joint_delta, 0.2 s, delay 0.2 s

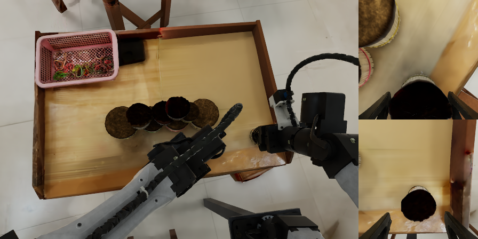R joints -7 71 42 -43 -3 -9, 253 -290 80, 33 2 -95, 4 -100 0, 72. L joints -58 107 66 -29 0 0, 216 -72 37, 19 -29 -94, -84 -54 0, 78. Camera 159 21 636, 26 -12 -96, -10 -99 10

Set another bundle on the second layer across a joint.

R500500500500500500501 L502500487503502502501
